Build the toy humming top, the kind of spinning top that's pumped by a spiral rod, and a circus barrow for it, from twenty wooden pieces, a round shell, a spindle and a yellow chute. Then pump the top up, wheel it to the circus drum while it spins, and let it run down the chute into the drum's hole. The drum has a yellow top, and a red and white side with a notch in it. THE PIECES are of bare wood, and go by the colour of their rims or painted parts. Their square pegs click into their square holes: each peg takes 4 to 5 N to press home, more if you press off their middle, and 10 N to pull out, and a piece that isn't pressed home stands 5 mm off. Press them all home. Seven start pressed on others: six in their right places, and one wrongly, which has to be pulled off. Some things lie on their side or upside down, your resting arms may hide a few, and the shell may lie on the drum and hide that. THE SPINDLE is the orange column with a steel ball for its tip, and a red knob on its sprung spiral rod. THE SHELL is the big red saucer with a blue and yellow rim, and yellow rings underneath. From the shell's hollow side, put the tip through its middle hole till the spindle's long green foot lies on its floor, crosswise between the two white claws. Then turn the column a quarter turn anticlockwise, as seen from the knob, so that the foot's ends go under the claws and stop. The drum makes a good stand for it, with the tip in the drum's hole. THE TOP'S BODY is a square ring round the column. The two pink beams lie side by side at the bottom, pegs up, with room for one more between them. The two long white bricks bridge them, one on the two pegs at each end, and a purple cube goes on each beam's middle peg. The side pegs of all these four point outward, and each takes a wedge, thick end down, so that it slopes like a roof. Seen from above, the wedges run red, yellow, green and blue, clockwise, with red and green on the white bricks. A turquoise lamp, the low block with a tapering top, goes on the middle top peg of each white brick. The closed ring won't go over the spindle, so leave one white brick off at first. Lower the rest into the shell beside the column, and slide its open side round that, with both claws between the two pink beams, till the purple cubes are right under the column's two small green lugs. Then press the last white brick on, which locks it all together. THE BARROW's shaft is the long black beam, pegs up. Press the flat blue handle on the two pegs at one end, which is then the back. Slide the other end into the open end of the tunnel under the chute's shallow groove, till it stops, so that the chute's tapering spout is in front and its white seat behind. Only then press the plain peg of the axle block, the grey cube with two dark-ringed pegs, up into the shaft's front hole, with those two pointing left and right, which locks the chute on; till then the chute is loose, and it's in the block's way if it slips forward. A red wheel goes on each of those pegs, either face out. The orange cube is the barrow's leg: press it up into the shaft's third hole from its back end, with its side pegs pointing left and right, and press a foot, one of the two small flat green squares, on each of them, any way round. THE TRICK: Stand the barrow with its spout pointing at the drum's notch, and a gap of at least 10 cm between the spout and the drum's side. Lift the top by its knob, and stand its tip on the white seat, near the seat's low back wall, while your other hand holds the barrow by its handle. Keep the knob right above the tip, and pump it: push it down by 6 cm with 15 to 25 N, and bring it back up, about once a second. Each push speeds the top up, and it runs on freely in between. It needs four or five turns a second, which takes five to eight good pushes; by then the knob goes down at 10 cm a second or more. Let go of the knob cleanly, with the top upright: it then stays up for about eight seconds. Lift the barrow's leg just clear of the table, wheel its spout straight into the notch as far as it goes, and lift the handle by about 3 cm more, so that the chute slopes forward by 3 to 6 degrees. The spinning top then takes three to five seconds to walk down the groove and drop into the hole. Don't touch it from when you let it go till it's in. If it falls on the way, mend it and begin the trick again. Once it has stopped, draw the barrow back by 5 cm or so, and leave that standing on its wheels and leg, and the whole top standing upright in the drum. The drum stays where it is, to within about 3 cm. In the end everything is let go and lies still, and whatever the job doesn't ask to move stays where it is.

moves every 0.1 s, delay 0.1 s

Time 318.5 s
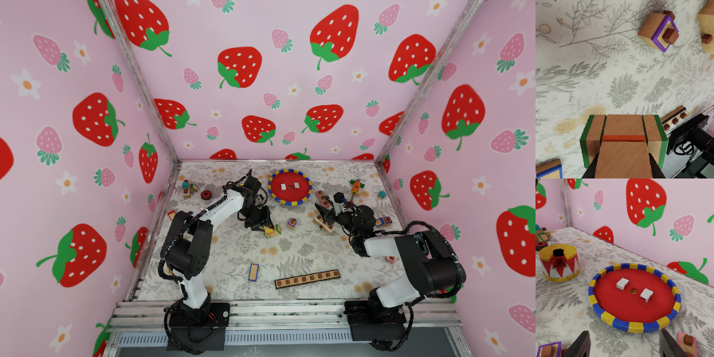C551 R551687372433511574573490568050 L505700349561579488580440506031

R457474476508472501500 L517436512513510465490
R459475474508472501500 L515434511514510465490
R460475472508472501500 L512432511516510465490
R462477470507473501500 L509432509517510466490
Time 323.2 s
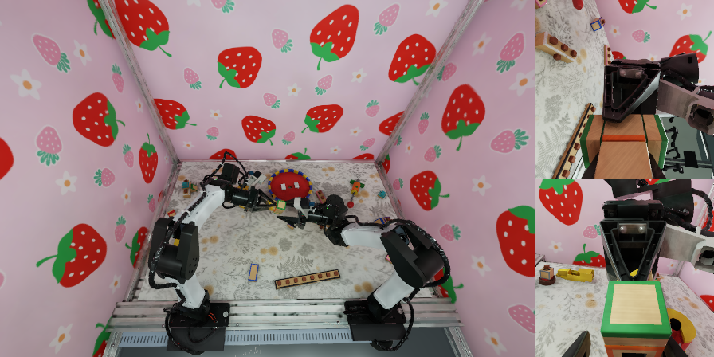C551 R510672353402500517517477596050 L507669354596525488521406475031

R497495505501502501500
R500495504501503501500
R501495503501503501500
R501495503
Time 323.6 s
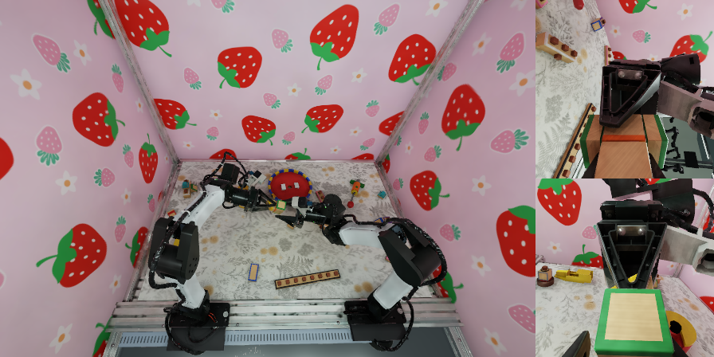C551 R509672353402500518517477596050 L507669354596525488521406475031

R501495503
R502496502
R501496501
R501496500
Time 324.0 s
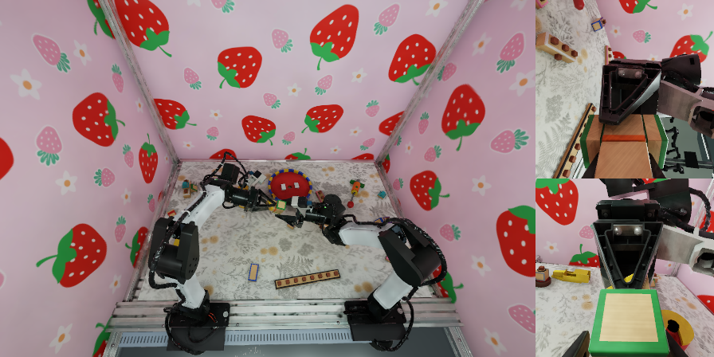C551 R509672354402500519519477595050 L507669354596525488522406475031

R501496500
R501496499
R501496499
R501496499
R501497499
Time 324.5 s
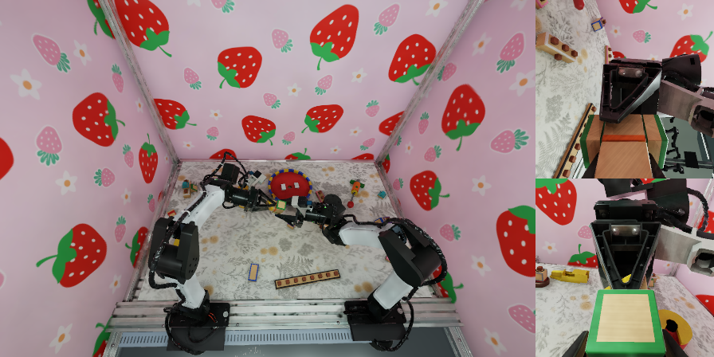C551 R509672354402499520519477595050 L507669354596525488522406475031

R501498499
hold
hold
R500500500500499501460 L500501500
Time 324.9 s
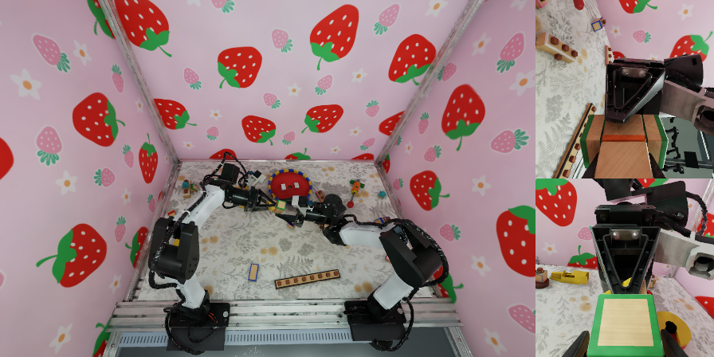C551 R509671354402499520519476595050 L507669354596525488522406475031

R500501500500499500460 L500501500499499500490
R500501500500499500468
R500501500500500500470
R502505501499500499470 L498500502
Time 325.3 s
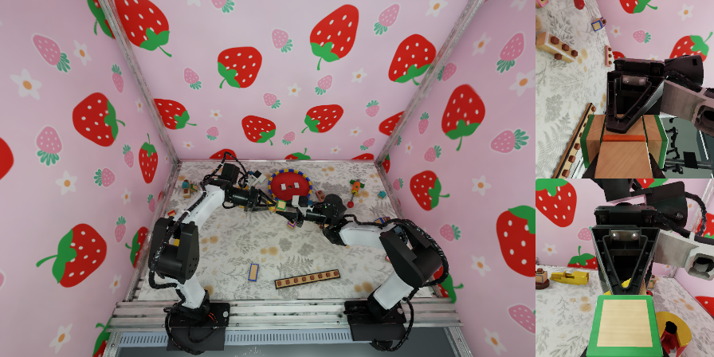C551 R509671354402499520520477595031 L507669354596525488522406475031

R504508502499501499470 L495499503501498500490
R505512503497501498490 L493498505501497500490
R507515504496502497490 L491497506502496500490
R509518505495503496490 L489496508502496500490
R511522506494503496490 L486495509503495500490
R514525507493504495490 L484494511503495500490
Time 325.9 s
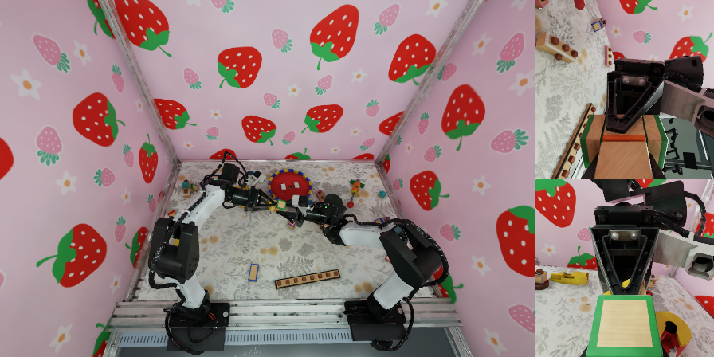C551 R509671354402499520520477595031 L507669355596525488522406476031

R516529508491505494490 L482493512503494500490
R515529508492504494490 L482493512503494500490
R515528508492504494490 L482493512503494500490
R515523505494503496490 L483494509503495500490
R511517501496501497490 L488494504502498500490
R502507494499498499490 L503496492501504500490
R500504493 L509497488501506500490
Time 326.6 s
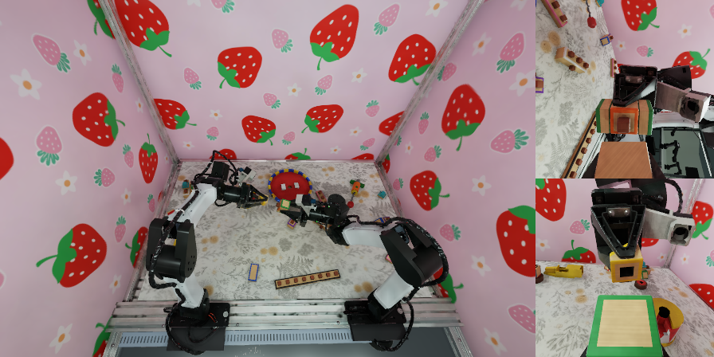C551 R513674357403501524523480595031 L499668360597526496524406476031

R501501493501497500490 L509500487500506500490
R501499491502497501490 L509502486498506500490
R502497490503497501490 L509502487498506500490
R503495490504497502490 L509503487498507500490
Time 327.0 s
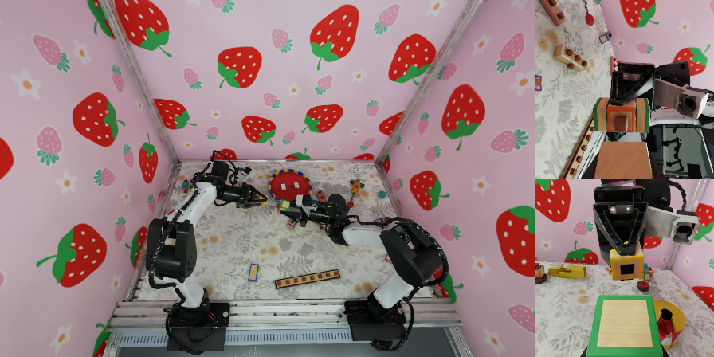C551 R513674356402500522522479595031 L499667358596526495524406475031

R502495492503497501490 L509503488498506499490
R502497494503498501490 L509503489497506499490
R501499495 L509502489498505499490
R501500496 L509502490498505499490
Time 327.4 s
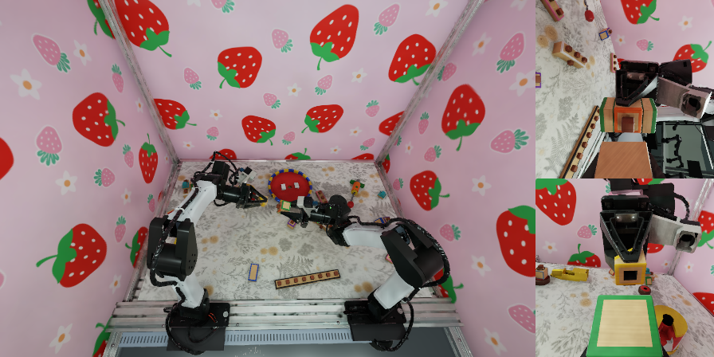C551 R513672354402498520520477595031 L499667358596527493524406475031

R502502496 L509501491498504499490
R502502496 L510501491498504499490
R501502497 L508501493498504499490
L505501495498503499490
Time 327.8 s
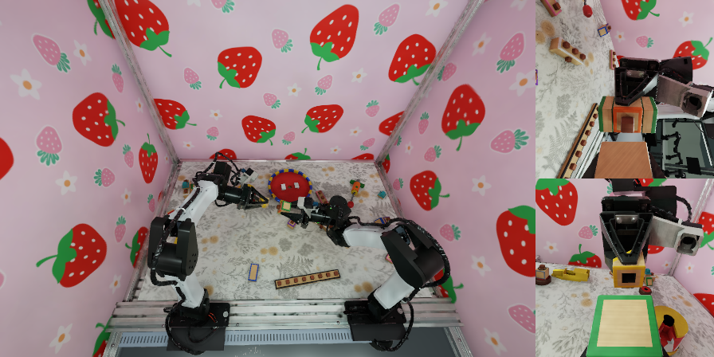C551 R513672353402498520519477595031 L501668356596527490524406475031

L502500498
L501498498
L501497499
L501497499
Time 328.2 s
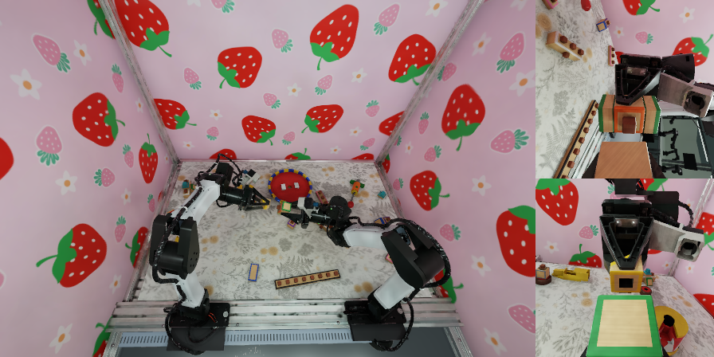C551 R513672353402498520519476595031 L501668356596526489523406476031

L500498500
hold
hold
hold
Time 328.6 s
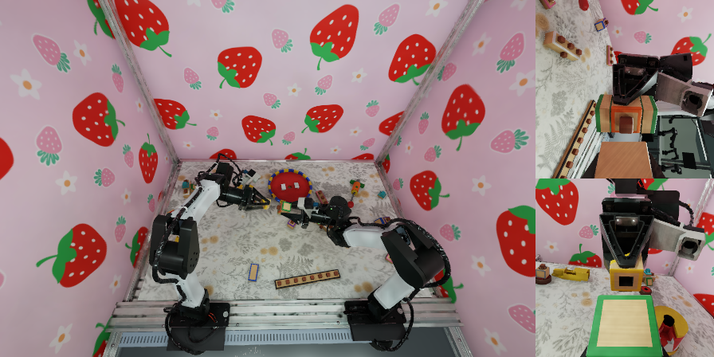C551 R514672353402498520519476595031 L501668355596526488522405476031

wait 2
L495508502502498504490
L491517503504497509490
L483530505507495516490
L477542506509494522490
L478537505507494519490
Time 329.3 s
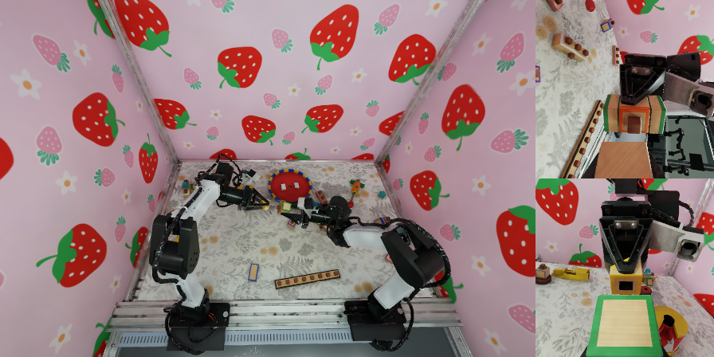C551 R514672353402498520519476595031 L500673356594533491530408473031

L474538505508494521490
L470538505510495523490
L473533504509496520490
L469535503509496522490
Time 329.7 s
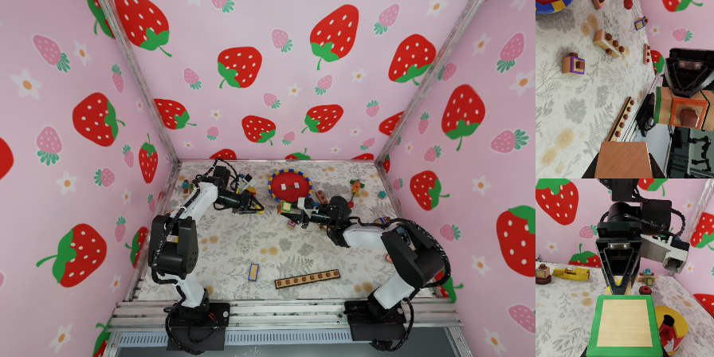C551 R514672353402498520519476595031 L494682357587549496546416470031

L466538502509497525490
L468533501508497522490
L464534501508498523490
L460535500508498525490
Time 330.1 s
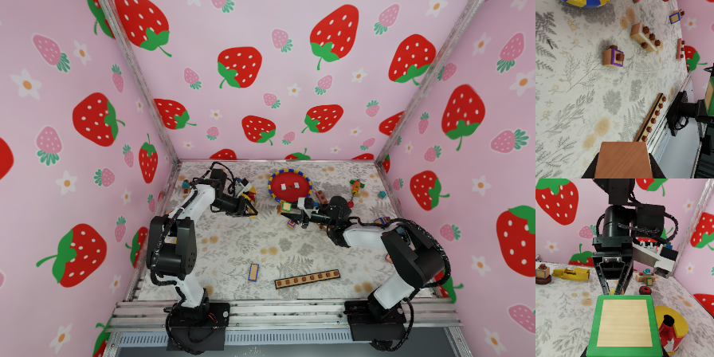C551 R514672353402498520519476595031 L488689357579562499558426466031

L464531499507498523490
L461531497506499524490
L457532497506500526490
L460528497505500523490
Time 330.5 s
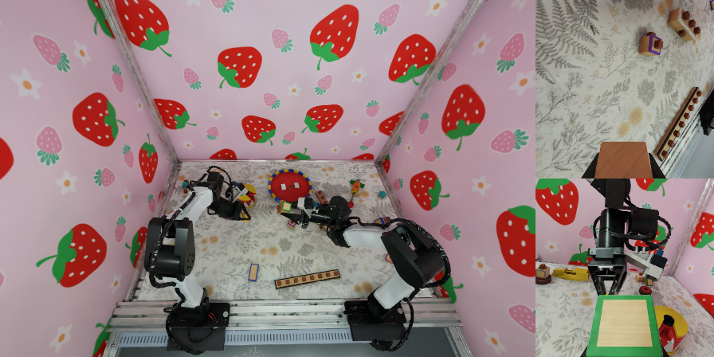C551 R514672353402498520519476595031 L480697357567575502570439463031

L457529495504500524490
L454530493504501526490
L458526492504500523490
L454526491503501525490
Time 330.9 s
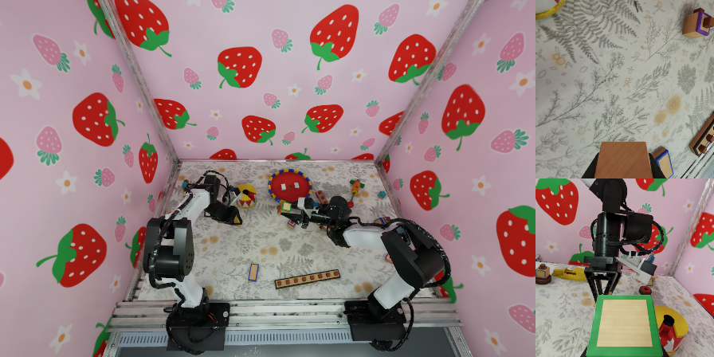C551 R514672353402498520519476595031 L469706355550587502580455460031

L451525491503502526490
L456521493503502524490
L453522490502502525490
L450522488501503527490
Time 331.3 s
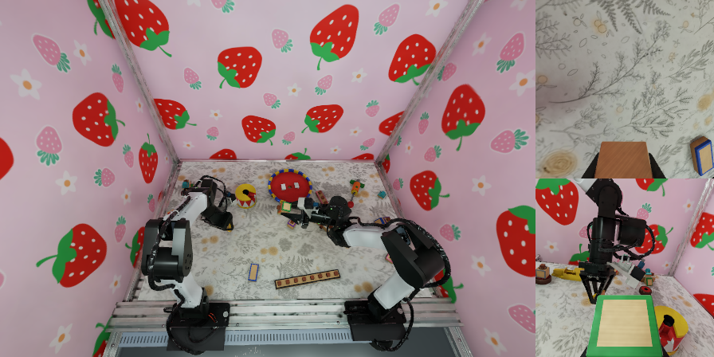C551 R514672353402498520519476595031 L461711353536593502584469456031

L454519488501502524490
L454519488500502524490
L457518488500502522490
L458517488499502521490
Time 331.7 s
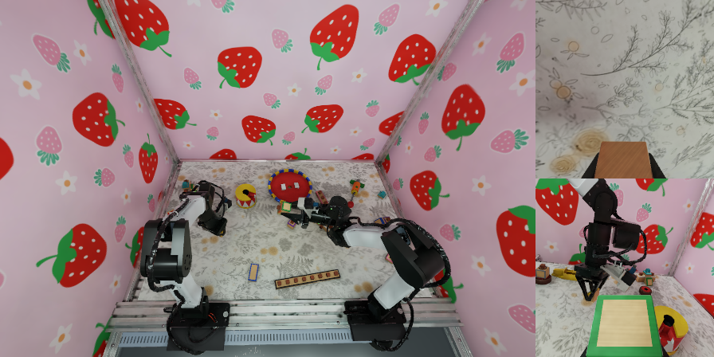C551 R514672353402498520519476595031 L451717349517598500587485452031

L465513490500501518490
L472514493500501514490
L478516494500500512490
L481517494500499510490
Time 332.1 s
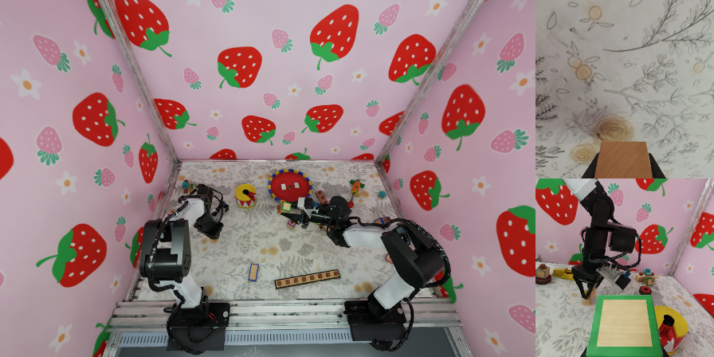C551 R514672353402498520519476595031 L445720348508600500586493449031

L483517494499498509490
L484517494499498508490
L484515494499498508490
L485516493498498507490
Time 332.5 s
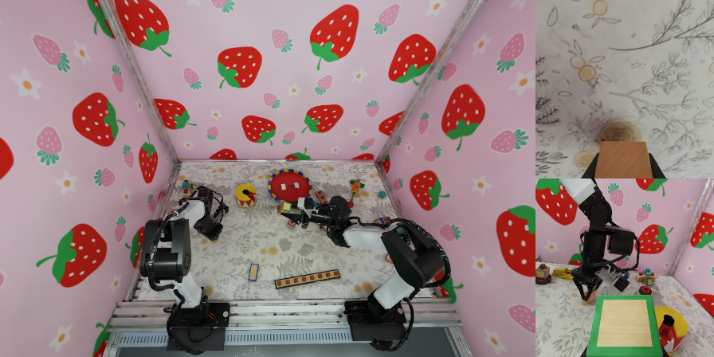C551 R514672353402498520519476595031 L445722348507600501586495449031

L486516493498498507490
L486517493498497507490
L486515492498497507490
L487512492498497506490
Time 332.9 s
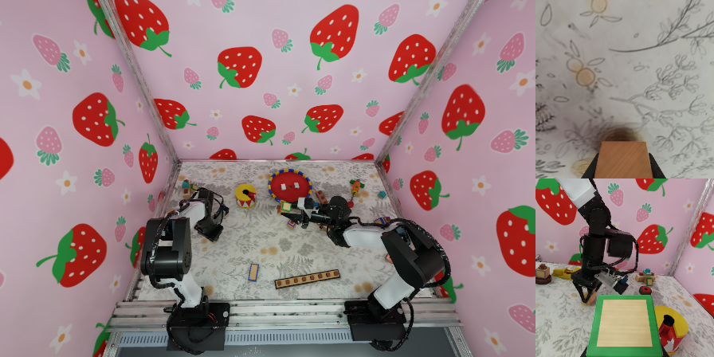C551 R514672353402498520519476595031 L444725348506600501586496448031

L487510493498497506490
L487509492497497506490
L486509492497497506490
L487509491497497507490
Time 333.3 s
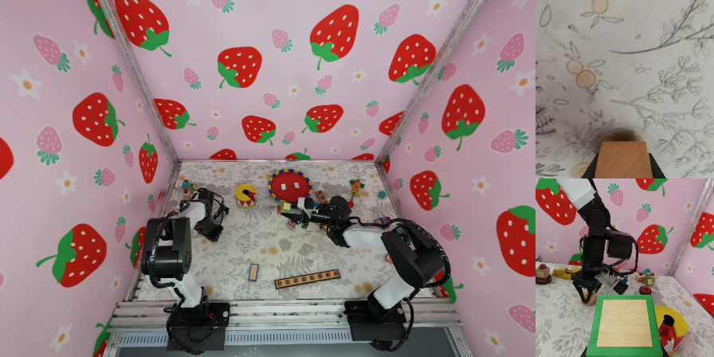C551 R514672353402498520519476595031 L444725348506600502586496449031

L488508492498498506490
L492505495498498504490
L496502499
L496501500
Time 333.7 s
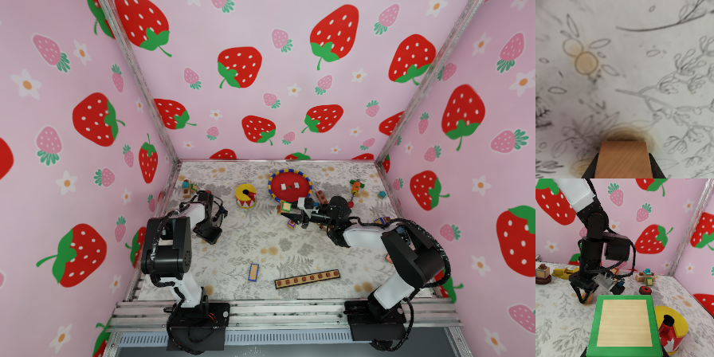C551 R514672353402498520519476595031 L442727346502600500586498450031

L496501500
L496501500
L497501500
L497501500
L497501500
L497501500
L497501500
L497501500
L497501500
L497501500500500502514
L497501500500500502514
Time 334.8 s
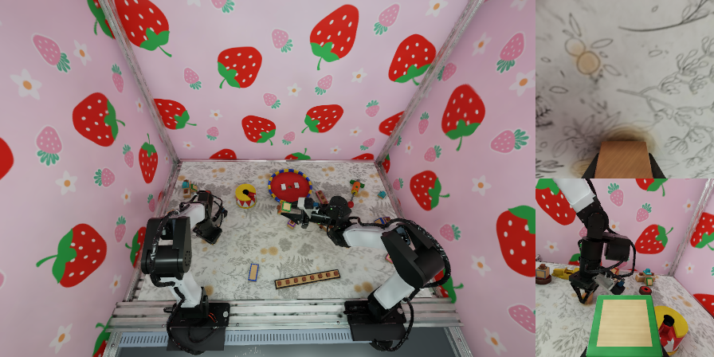C551 R514672353402498520519476595031 L442727346502600500587498450031

L497501500500500502513
L502499500
L503489500
L503479500
L503472500
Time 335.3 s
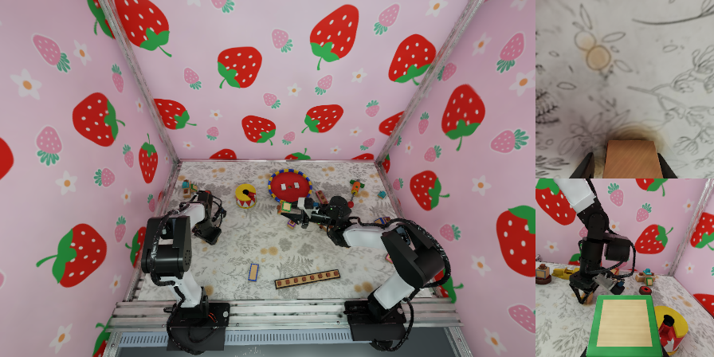C551 R514672353402498520519476595031 L440727346498600498587501451044

L505467501501501497500
L516461501503499496500
L525458498503498496500
L539462493502496496506
